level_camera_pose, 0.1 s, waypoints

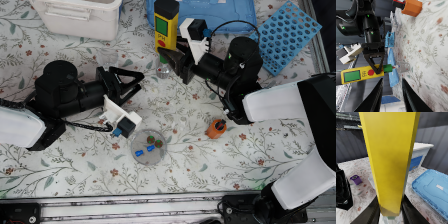R 61 562 373, -83 15 55, 55 2 83, 35. L -5 591 289, 87 23 44, -15 97 -21, 37. Camera 694, 11 93 35, 99 -11 0
R515640343417515555555502583035 L499648322587523544485597479037

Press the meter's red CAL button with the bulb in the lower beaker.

R515646343418512555556500583000 L504648330587522544486597479036
